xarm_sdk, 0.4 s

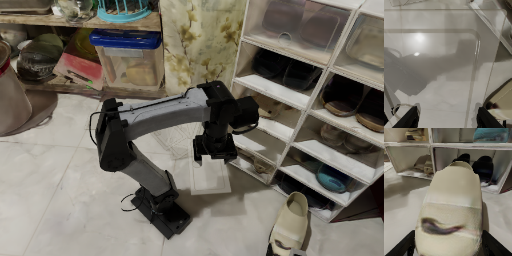R 127 -56 50, 86 46 -20, 46 -88 -3, 81. L 152 232 181, 1 0 -100, 72 -69 1, 69. Camera -196 5 786, 50 45 -74, 67 -74 0
right.set_servo_cartesian([126.7, -56.1, 49.7, -171.2, -78.1, 19.1])
right.set_gripper_position(729)
left.set_servo_cartesian([151.9, 232.1, 181.0, 179.5, -0.3, 46.2])
left.set_gripper_position(623)

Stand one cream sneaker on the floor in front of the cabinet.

right.set_servo_cartesian([127.0, -67.5, 41.0, -182.0, -77.9, 30.0])
right.set_gripper_position(846)
left.set_servo_cartesian([155.0, 189.3, 179.7, 179.5, 0.1, 36.7])
left.set_gripper_position(532)
